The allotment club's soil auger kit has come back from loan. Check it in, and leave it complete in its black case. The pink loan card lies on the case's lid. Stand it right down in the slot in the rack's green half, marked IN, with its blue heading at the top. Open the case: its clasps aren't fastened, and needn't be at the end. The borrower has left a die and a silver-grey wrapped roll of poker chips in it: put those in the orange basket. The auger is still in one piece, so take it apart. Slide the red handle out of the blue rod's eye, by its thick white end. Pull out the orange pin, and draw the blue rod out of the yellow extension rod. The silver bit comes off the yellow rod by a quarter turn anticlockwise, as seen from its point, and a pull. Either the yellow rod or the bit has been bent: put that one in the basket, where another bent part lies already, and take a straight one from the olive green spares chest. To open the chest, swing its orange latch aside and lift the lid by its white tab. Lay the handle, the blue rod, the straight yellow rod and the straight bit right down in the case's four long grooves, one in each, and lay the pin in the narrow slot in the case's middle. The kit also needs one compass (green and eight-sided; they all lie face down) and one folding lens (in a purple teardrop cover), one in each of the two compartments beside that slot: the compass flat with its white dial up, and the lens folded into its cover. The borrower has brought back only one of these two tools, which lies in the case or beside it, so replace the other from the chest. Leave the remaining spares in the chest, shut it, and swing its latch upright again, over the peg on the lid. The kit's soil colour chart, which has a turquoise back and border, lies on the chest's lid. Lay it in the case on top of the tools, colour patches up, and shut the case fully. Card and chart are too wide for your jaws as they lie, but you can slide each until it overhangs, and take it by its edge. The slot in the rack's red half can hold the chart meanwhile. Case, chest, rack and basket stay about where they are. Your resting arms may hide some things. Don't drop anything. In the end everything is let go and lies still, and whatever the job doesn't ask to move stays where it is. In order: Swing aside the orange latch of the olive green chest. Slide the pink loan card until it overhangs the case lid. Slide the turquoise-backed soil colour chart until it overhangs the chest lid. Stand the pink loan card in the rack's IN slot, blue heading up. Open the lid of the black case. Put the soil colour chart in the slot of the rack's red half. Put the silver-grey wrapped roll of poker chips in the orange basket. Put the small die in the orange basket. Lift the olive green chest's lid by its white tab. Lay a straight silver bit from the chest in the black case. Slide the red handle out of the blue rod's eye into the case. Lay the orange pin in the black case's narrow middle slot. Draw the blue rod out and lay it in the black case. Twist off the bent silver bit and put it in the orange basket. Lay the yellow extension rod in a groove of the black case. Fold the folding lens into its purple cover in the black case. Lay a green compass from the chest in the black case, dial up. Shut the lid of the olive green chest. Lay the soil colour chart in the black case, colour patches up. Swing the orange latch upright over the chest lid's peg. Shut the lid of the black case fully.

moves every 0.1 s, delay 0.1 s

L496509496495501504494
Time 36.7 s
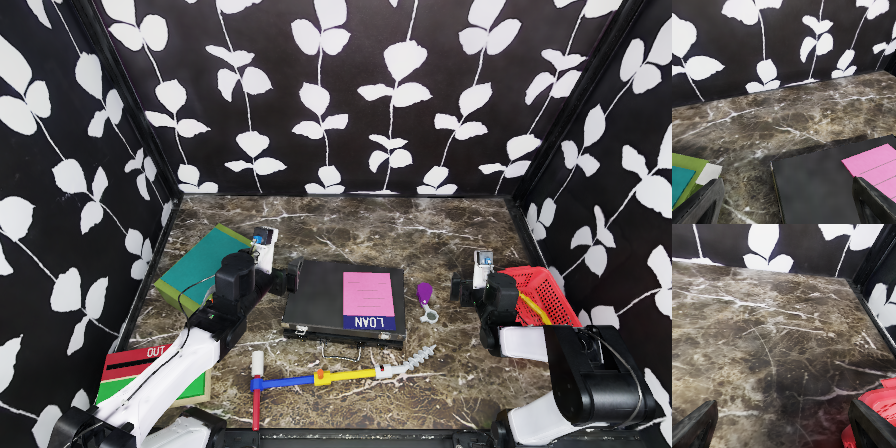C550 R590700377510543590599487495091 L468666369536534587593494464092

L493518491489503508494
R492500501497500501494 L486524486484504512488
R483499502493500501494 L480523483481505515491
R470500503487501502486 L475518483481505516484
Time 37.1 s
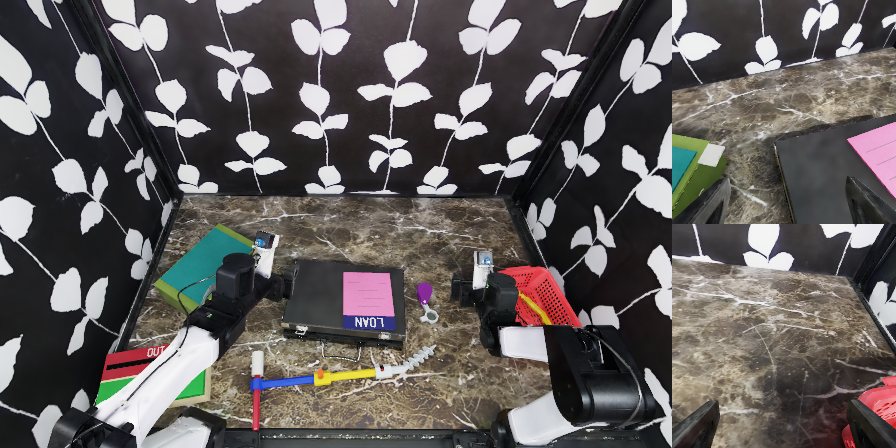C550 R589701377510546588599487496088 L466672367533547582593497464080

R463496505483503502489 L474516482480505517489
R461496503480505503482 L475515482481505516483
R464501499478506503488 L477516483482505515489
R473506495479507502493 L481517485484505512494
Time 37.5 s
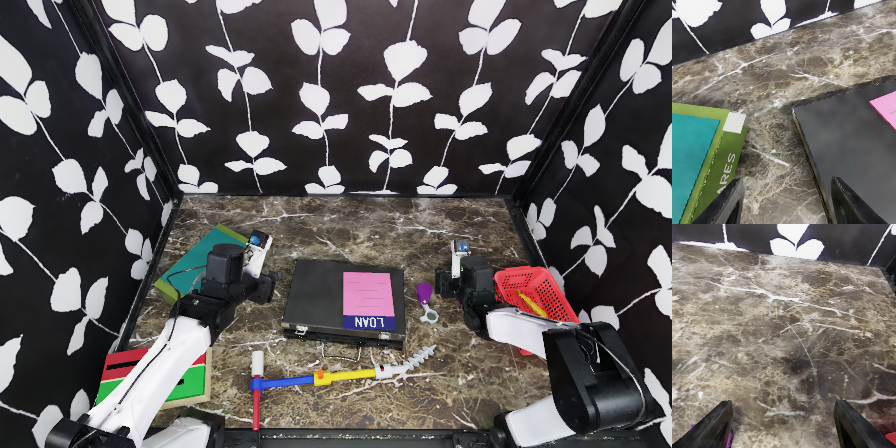C550 R575698381505557582599490501067 L457675364526564572592505462059

R473511493477507501487 L480517486484504512489
R470514492475507500487 L479514487484504513489
R473511493478506500493 L481509490487503511494
R471508491477506500488 L479509490486503512489
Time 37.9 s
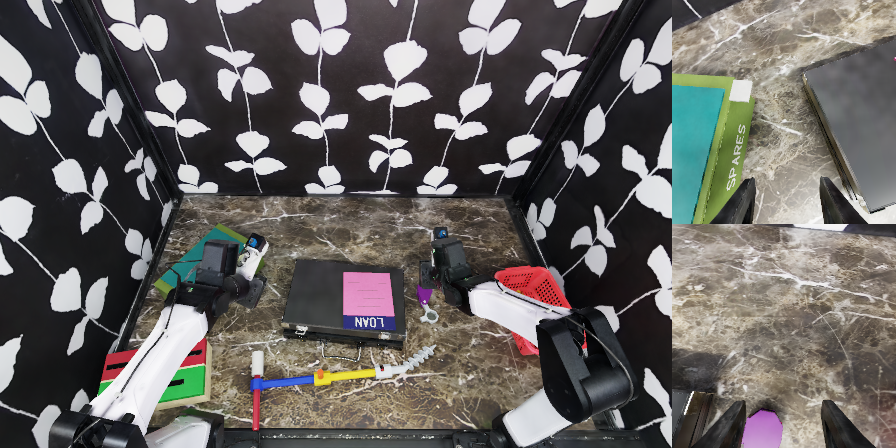C550 R560697382504573568600493501052 L451680360518579559590511458046

R471509489475507500488 L476511489485502513489
R476509489478506499493 L478510491487501512493
R473508488477505499487 L478510491487501512489
R471508485475504499487 L477510491487501512489
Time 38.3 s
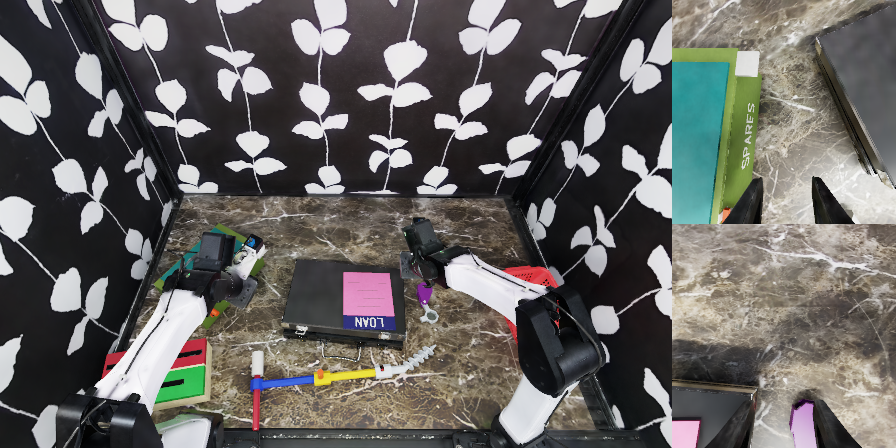C550 R550698383505584554600495499035 L445684358510587549588515455031

R472506488477504500493 L479507493488501511494
R468505488478503501488 L478508494488501511489
R469505487478502501488 L479508493488501511489
R468503490479502501493 L479508494488500510494
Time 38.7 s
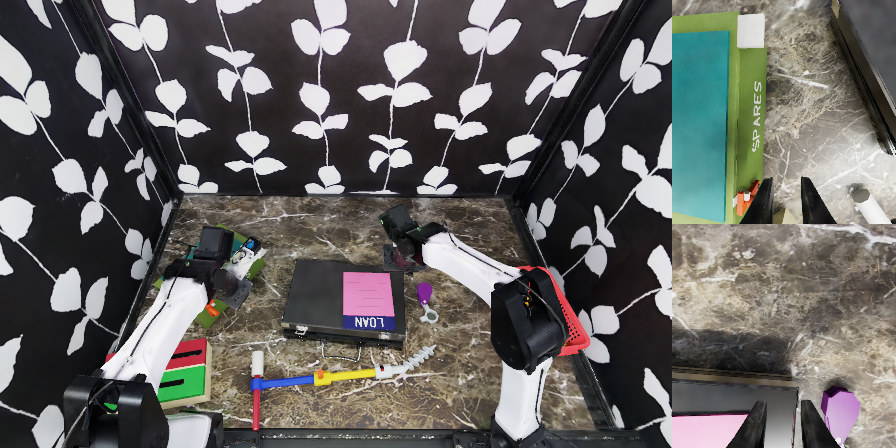C550 R540697384504592540600496499020 L440686357503592540586518453018

R469503490480502501491 L479508492488500510492
R474504487481502500491 L480508492488500509493
R479505487482502499500 L482507491489500509500
R485505485484501498500 L485505492490501508500
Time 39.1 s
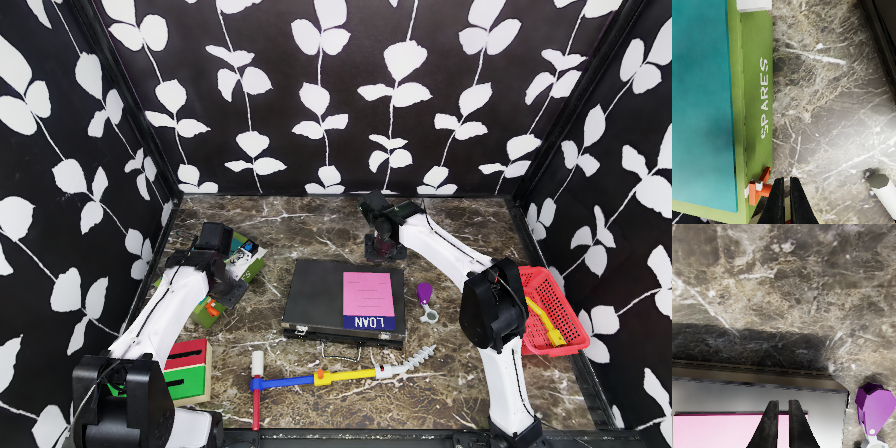C550 R527696387500596527600500498006 L435689356494595529584521450005

R489506486485501498494 L487504493492501506494
R492505486487501498494 L489502494493500505494
R493505489489501498500 L490502494494500504500
R494505489491501498500 L491502495495500504500
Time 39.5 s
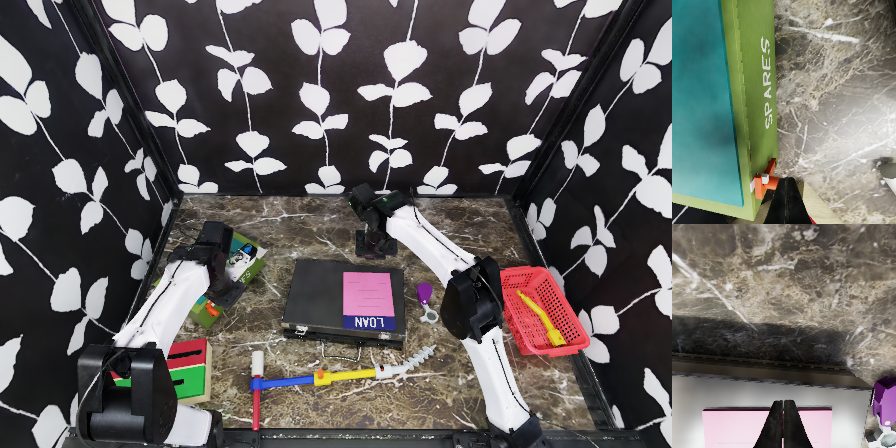C550 R523696387499598520600501498000 L433691355490596525583522448000

R494505489491501498500 L491502495495500504500
R496505489492500498500 L492501496495499503500
R497505492494500498500 L494500497496499502500
R500506494496500498500 L497499499498499501500
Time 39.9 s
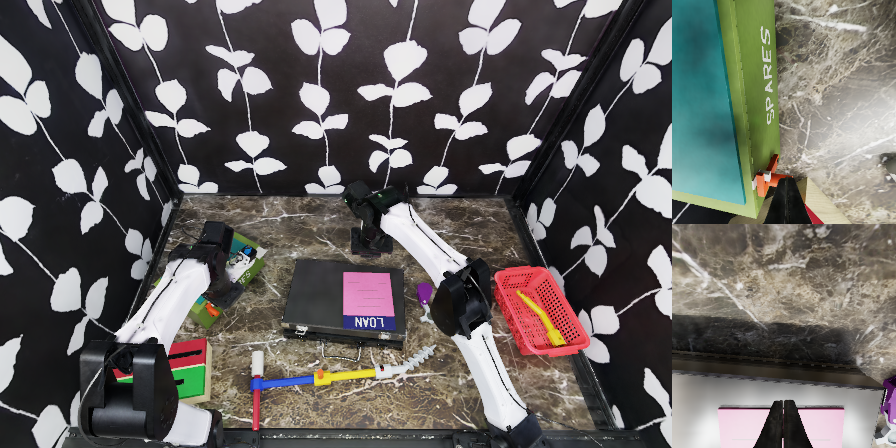C550 R520696387498599517600502498000 L431691355488597522582523447000

R500506495497500498500 L497499499
R500506495497500498500 L497499498
R500506494497500498500 L497499498
R501506494497500498500 L497499498
R501506494497500498500 L497499499
R501506494497500497500 L497499499
R501506494497500497500 L498499499
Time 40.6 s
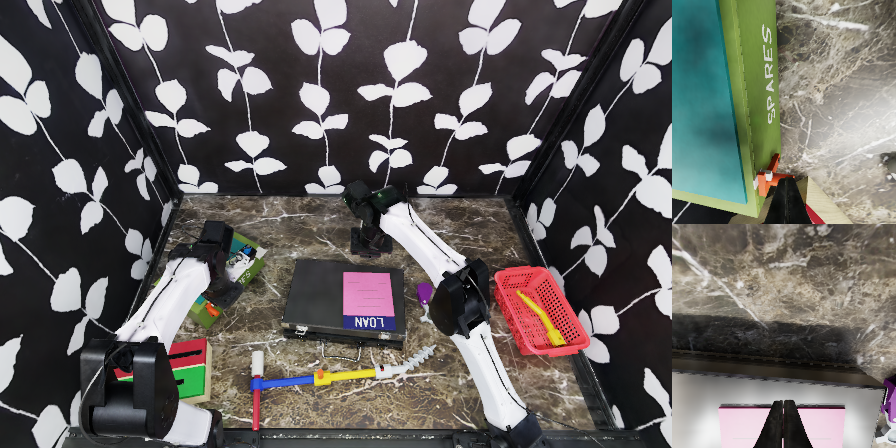C550 R520696387498599516600502498000 L431691355487597522582523448000

R501505496498500498500 L499500498
R501502498
R502498501
R502498501
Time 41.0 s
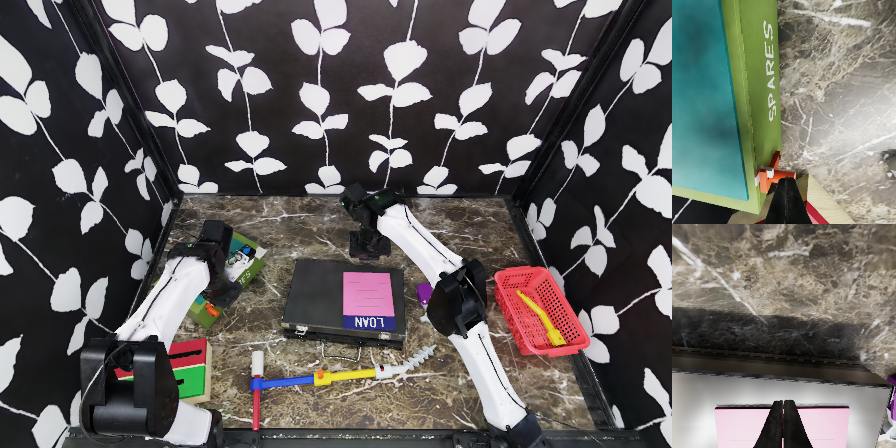C550 R520698386500599514600501498000 L431691355487597521582522448000

R502498501
R502498501
R501498501
R501498501
R501498501
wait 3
L499506506502500499500
L497513511504500499500
L496520511503500499500
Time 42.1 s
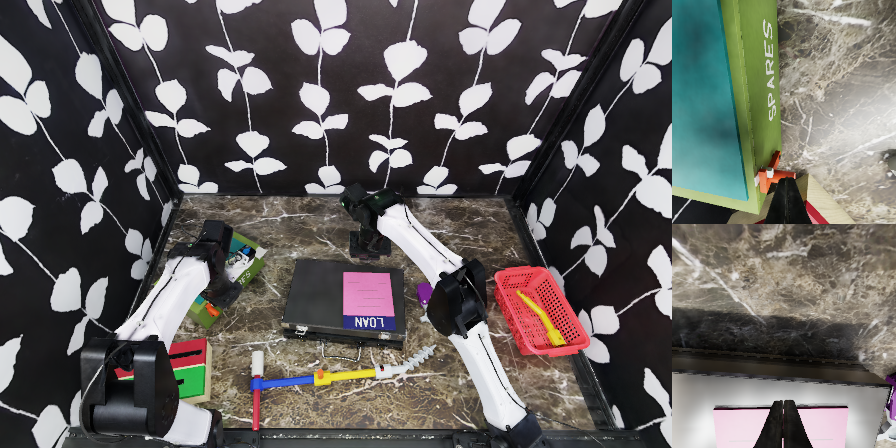C550 R520697386500599514600500498000 L430691356487597522582523448000

L496526507
R497505502502500502500 L496529502
R493512503504501503500 L496529500500500500500
R494518498503501503500 L497521499499500500500
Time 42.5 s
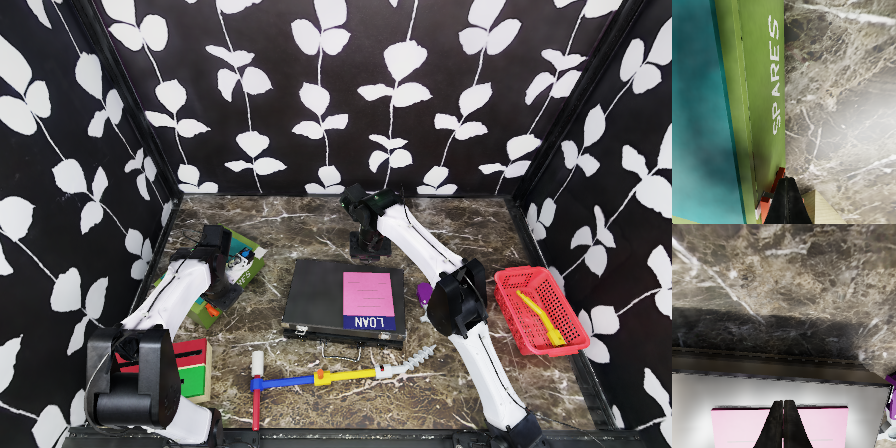C550 R521701385501599512600499498000 L428699357486597521583523449000

R493515497504500503500 L499513498
R493503498504499503500 L497507495
R494501496502499502500 L495506490
R494500489 L494505487
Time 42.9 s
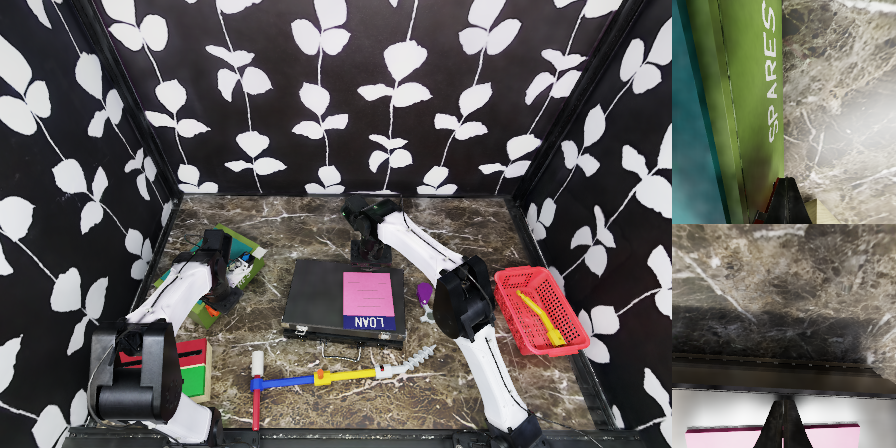C550 R521704384502599513600499497000 L427702356486597520583522449000

R494500481 L495502487
R493499477 L495499488
R492498475500499502500 L495500486
R493498476 L494503485
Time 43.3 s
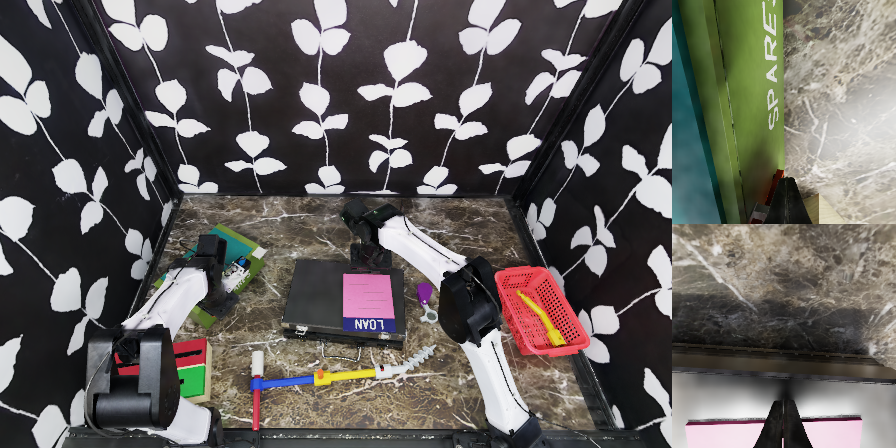C550 R521704380501599515600499497000 L425702354485597520583523449000

R494498477 L495504486
R495498480 L497505489
R495499483 L498505490
R496499484 L499504491
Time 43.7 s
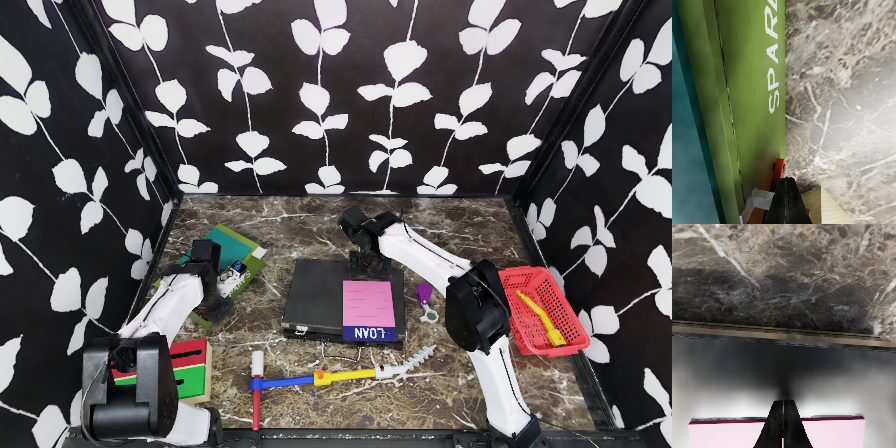C550 R520703374501599516600499497000 L423703351485597520583523449000

R496499484 L499504490
R496499484 L499504490
R496499484 L499504490
R496499486 L499503491
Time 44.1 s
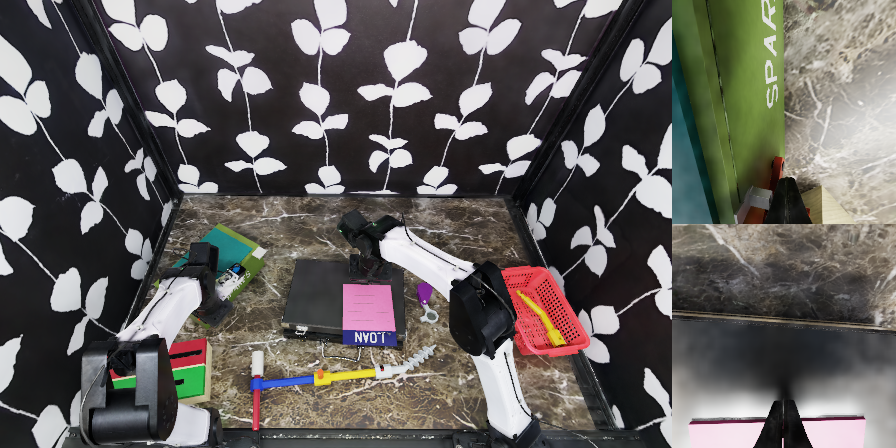C550 R520703372501599516600500497000 L423704350485597521583523449000

R497500488498499501500 L500503492
R498500490497498501500 L501502492
R498500491497498501500 L501502492
R498500491497498501500 L501502492
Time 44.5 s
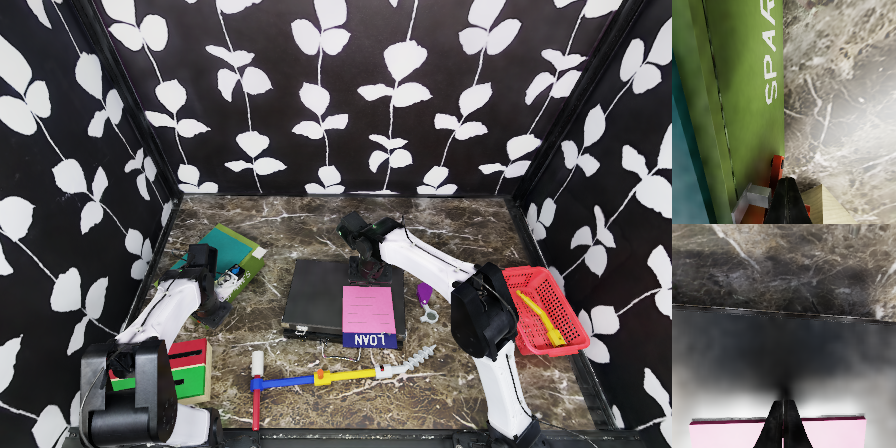C550 R520703371501599516600499497000 L422704349486597521583523449000

R498500491497498501500 L501502493
R498500491497498501500 L501502494
R498500491497499501500 L501502496
R499500492 L501501497
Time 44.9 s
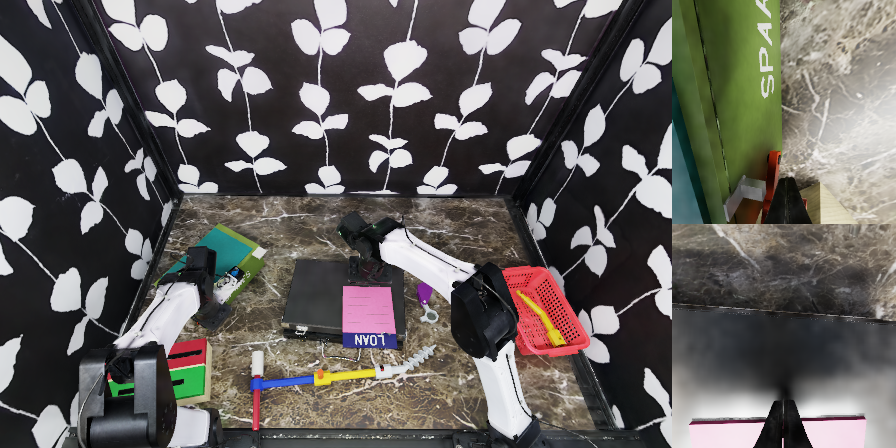C550 R520702370501599516600500497000 L422704348486597521583523449000

R499500494 L501501498
R500500496 L501501498
L500501498
L500501498
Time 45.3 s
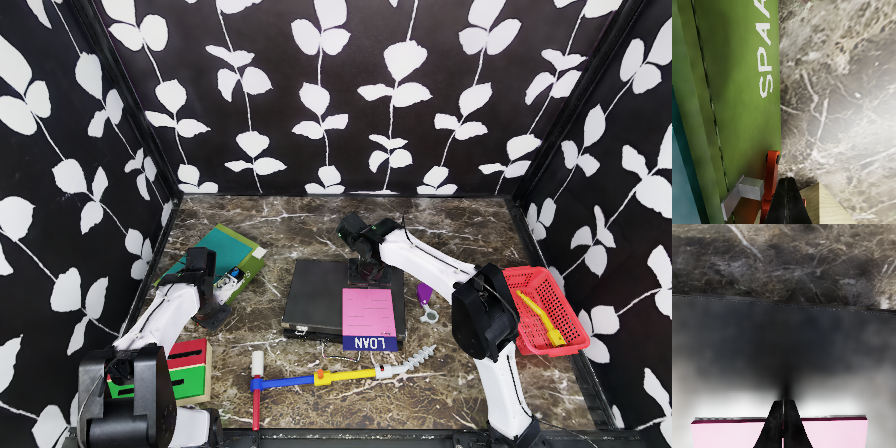C550 R519702369500599514600500498000 L422704348486597522583523449000

hold
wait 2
R501492504 L502493502
R501484508 L504485506
R509471510502499499500 L504470501498497500500
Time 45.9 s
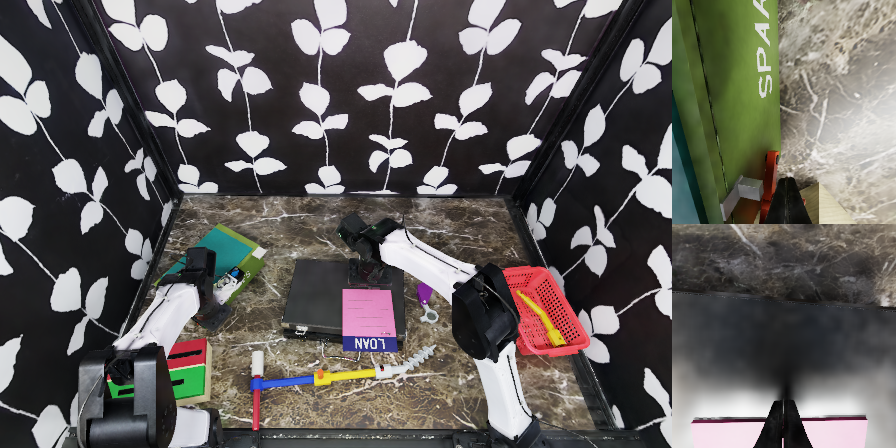C550 R519701368500599512600500498000 L423704348487597521583523448000

R515463514505499499500 L503457497497494500500
R529469512511499498500 L500460494500487499500
R541469514518499499500 L499468491502483498500
R541472517520500500500 L499479490502483498500
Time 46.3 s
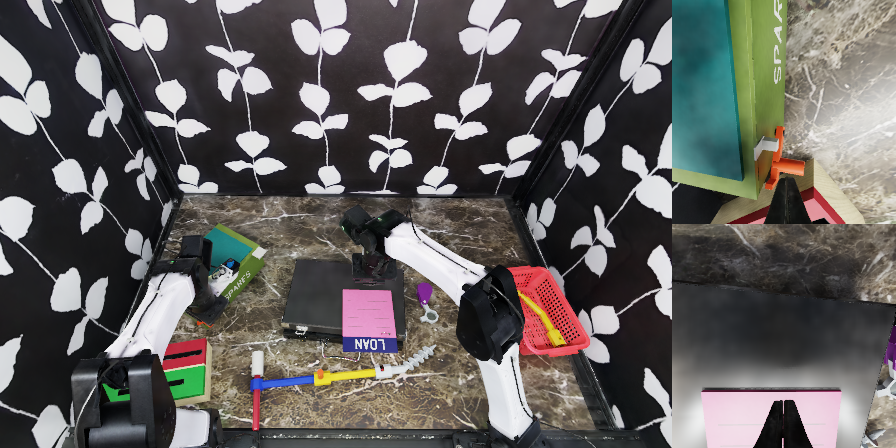C550 R523695367501599513600499500000 L423695346487598518586520453000

R536470527527500502500 L498483494502480497500
R531471536531500503500 L496481499504477497500
R522479532526500502500 L496483503505481498500
R521480528522501502500 L493483506506478498500
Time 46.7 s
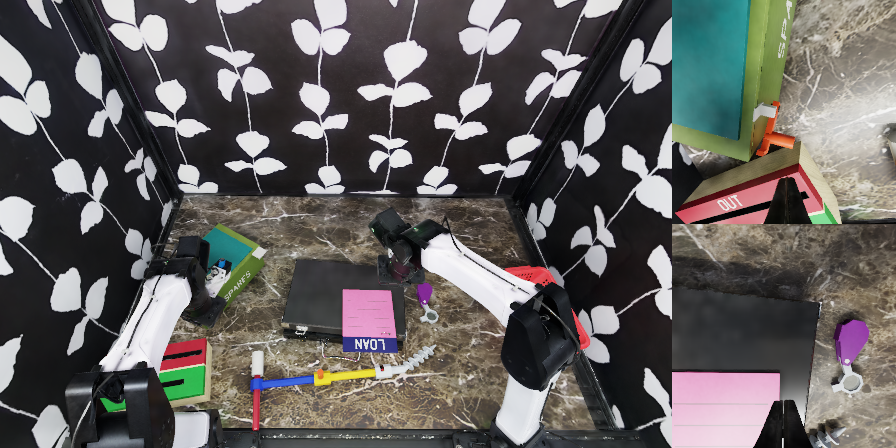C550 R536688365500596528600499500000 L423692342487598513593517468000

R520482523518501501500 L491483509506476498500
R518489515512502500500 L488483515506472498500
R512490514509503500500 L487485519505471497500
R504490517508503501500 L486490523504470496500
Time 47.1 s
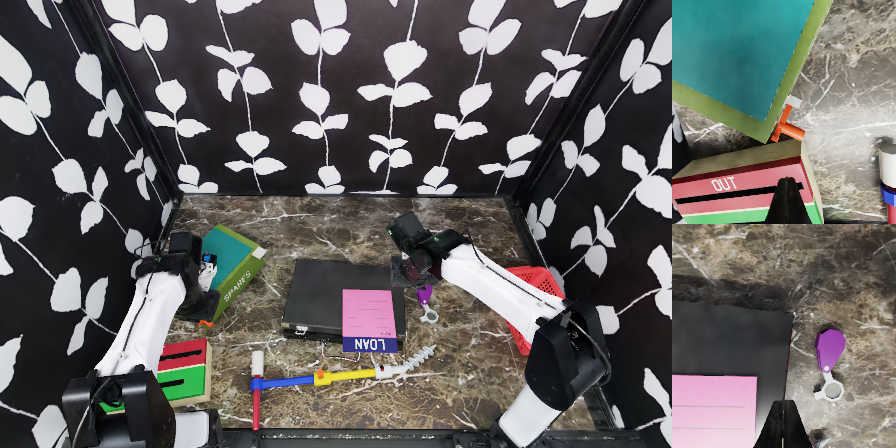C550 R542686366499593537600500501000 L420688342486598513598515490000

R503493517507502501500 L486493525503470496500
R503493517507502500500 L485493528503471496500
R503493517507502500500 L485493531504471496500
R503493517507502500500 L483493534504472497500
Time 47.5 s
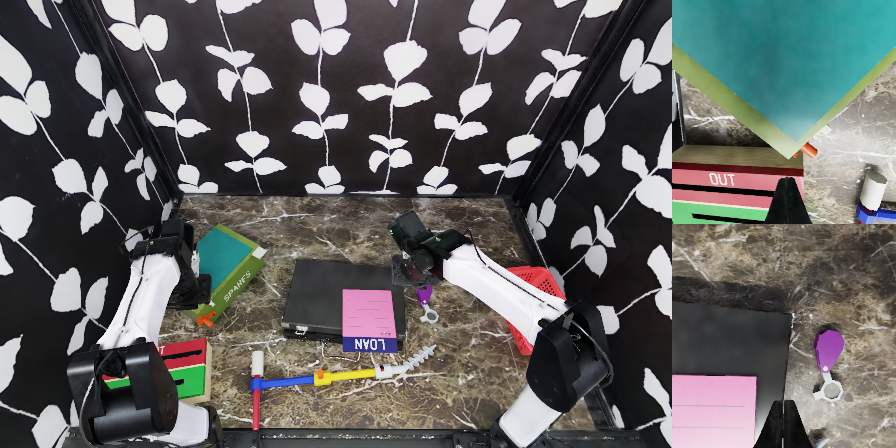C550 R542686366499593538600500501000 L415687348487599510598512518000

R503493517507502501500 L483495535504474497500
R503493515506502500500 L482496538503473497500
R501495511505502500500 L482497539503472497500
R500496507503501500500 L481499542503472497500
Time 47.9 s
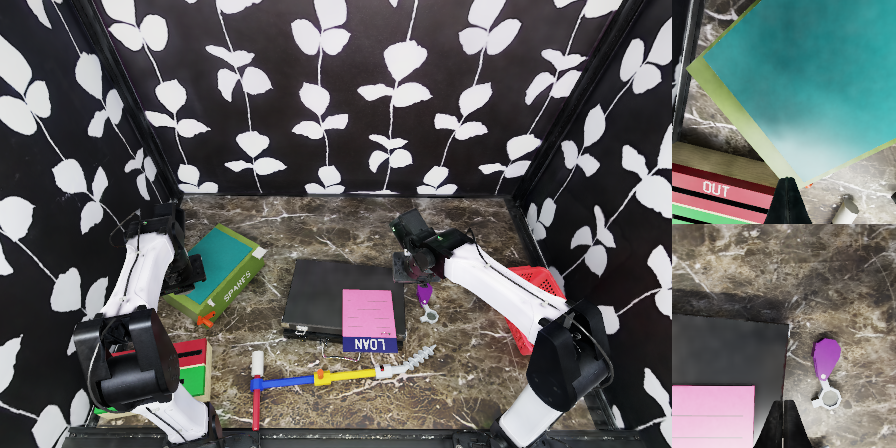C550 R543685369500591541600501499000 L410686358488599508590508542000

R499497504 L481500544503473497500
R499498502 L486501533502480497500
R499499501 L486503533502481497500
L487504534501481497500
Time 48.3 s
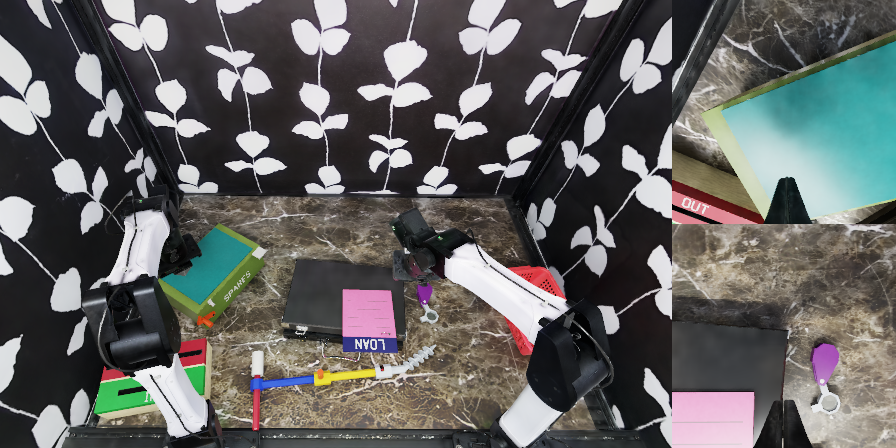C550 R543684370500590543600501499000 L405687369489599507579504562000

L485504539501481498500
L485507540500481498500
L487508534499483497500
L489507529499484498500
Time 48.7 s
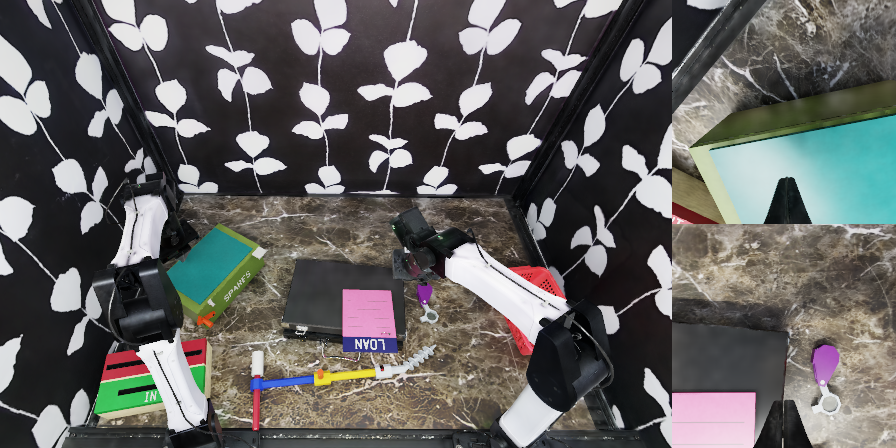C550 R543683370500590544600501499000 L400688383491599507566501575000

L491507522498487498500
L493506517498489498500
L495506514498491499500
L495506511498493499500
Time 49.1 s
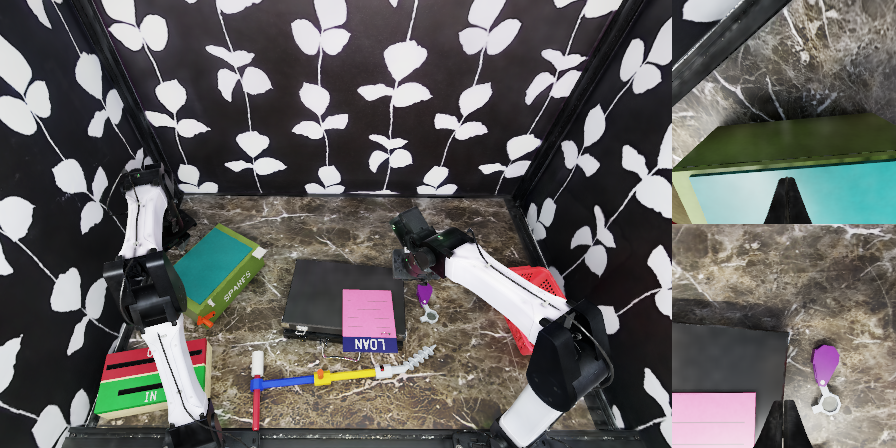C550 R543683370500590544600501499000 L397689389492600506559500581000

L496506510498494500500
L496506510499495500500
L496507509499495500500
L496507507499496500500
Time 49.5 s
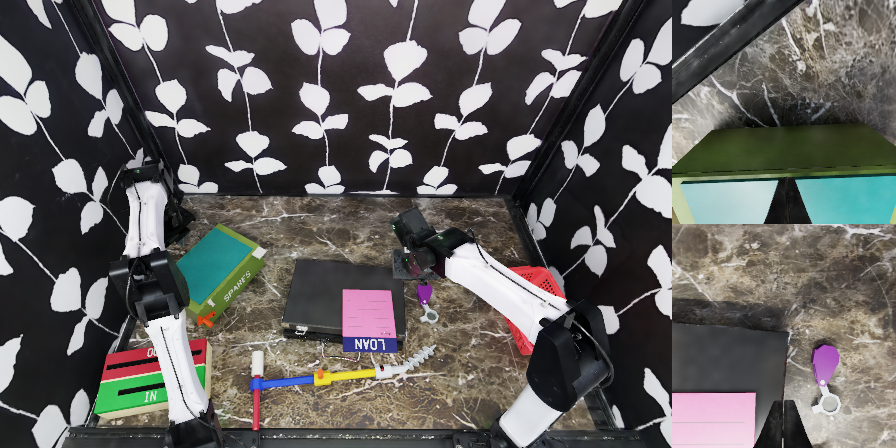C550 R543683370500590544600501499000 L397689392493600505555500583000

L496507507
L497507507500499501500
L497507506
L498506505
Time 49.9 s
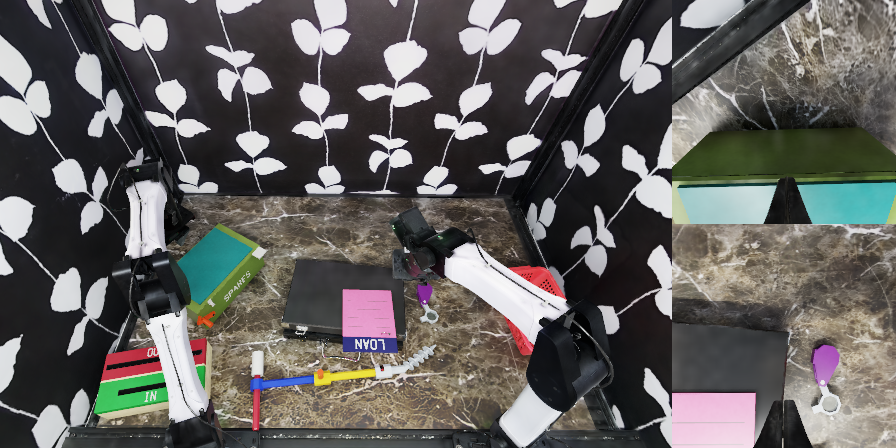C550 R543684370500590544600501499000 L396689393493600505554499584000

L498507505
L498507505
L498506505
L498506505
L498506505
L498505505
L498501504
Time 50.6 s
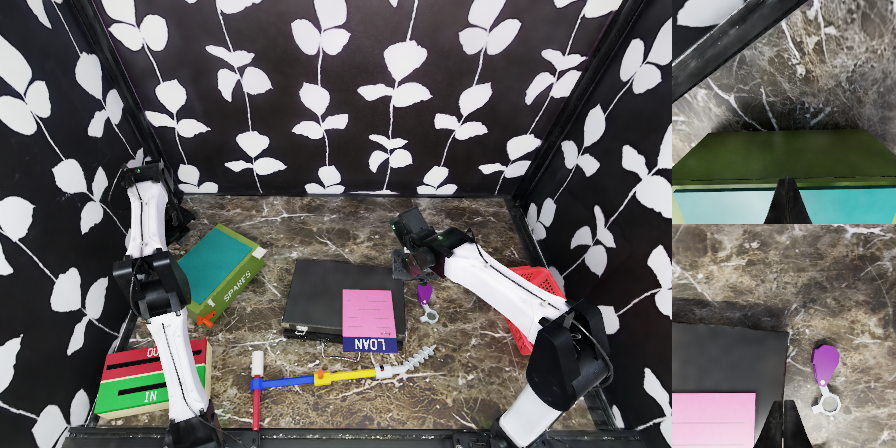C550 R543684370500590544600501499000 L396691393493600504554500584000

L499498503
L499497502
hold
hold
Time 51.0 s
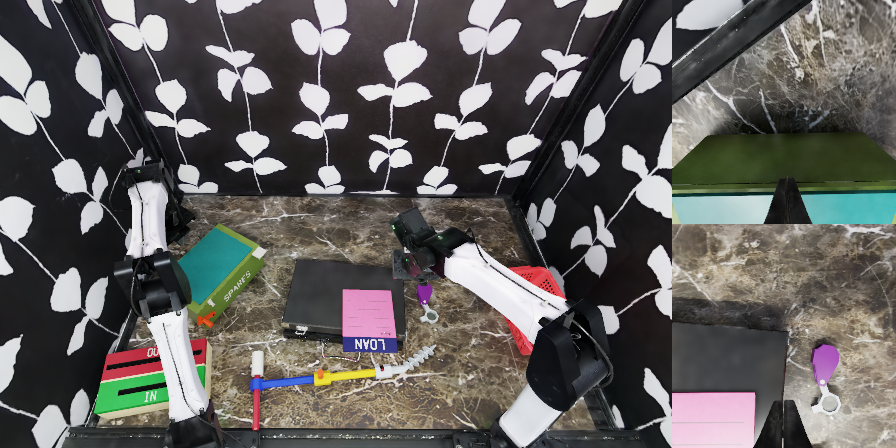C550 R543684370500590543600501499000 L395690394492600505554500584000

hold
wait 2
L501502501502499501500
L502503503504498502500
L505504499503498501500
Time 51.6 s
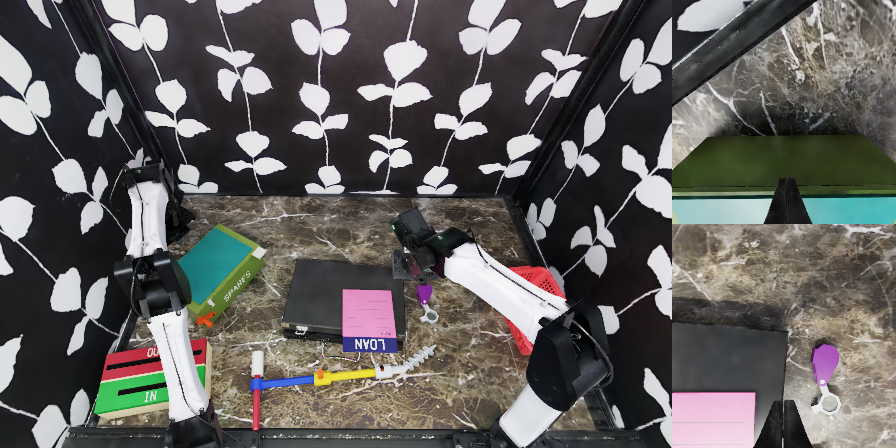C550 R543684370500590543600501499000 L395694394492600503553501585000

L506494498505499502500
L507485500506500502500
L508483500507500502500
L508486499505500501500
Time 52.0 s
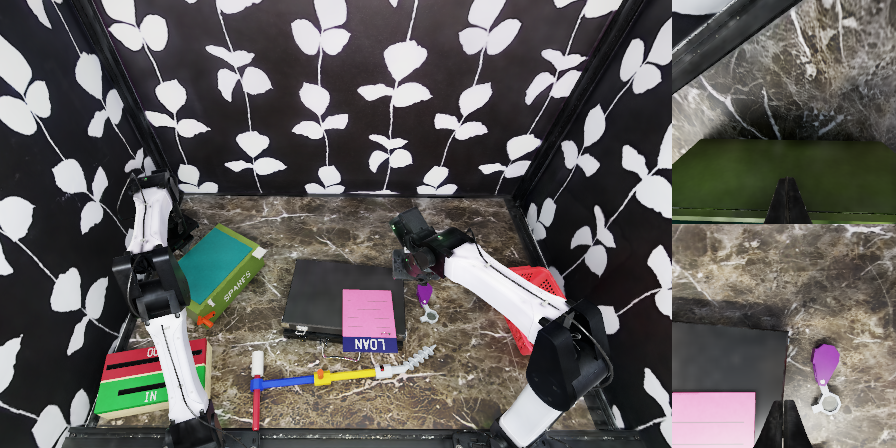C550 R543684370500590543600501499000 L396697393492600503552502586000

L508491496503500501500
L507490496
L507489494502501500500
L512488491
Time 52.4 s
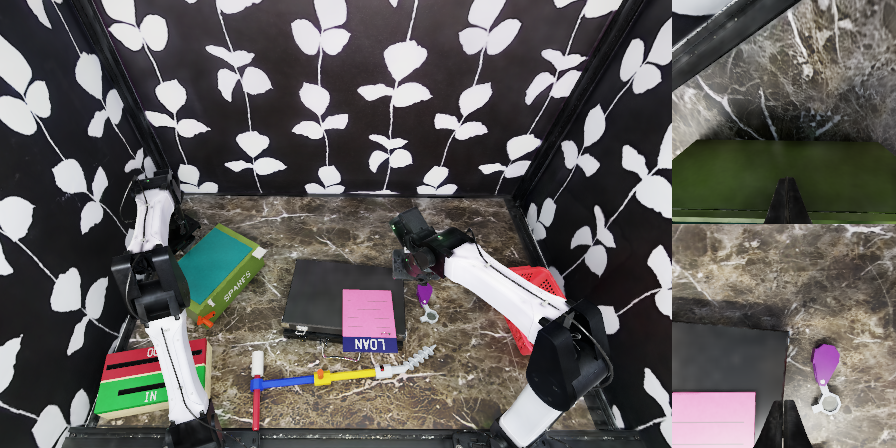C550 R543684370500590543600501499000 L397698393490599504551501586000

L517488489
L521488488
L525488487501501498500
L528490485500501497500
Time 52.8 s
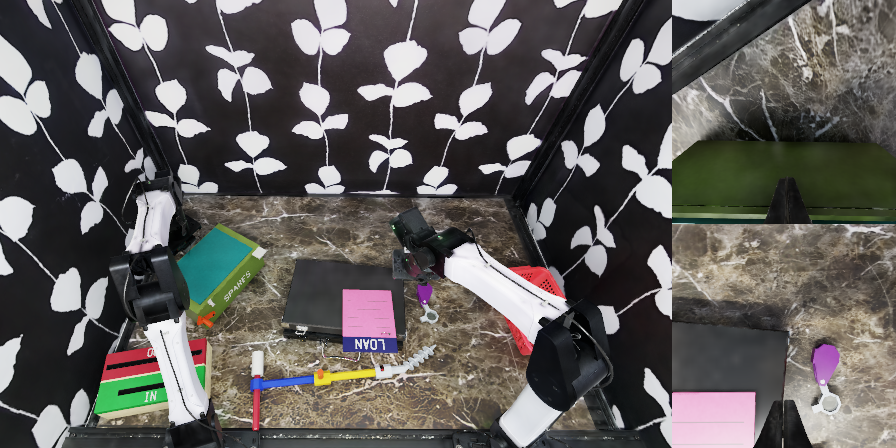C550 R543684370500590543600501499000 L397697392487599507550501586000

L530492483499501496500
L531494482497502494500
L531496480496503493500
L533498479494503492500
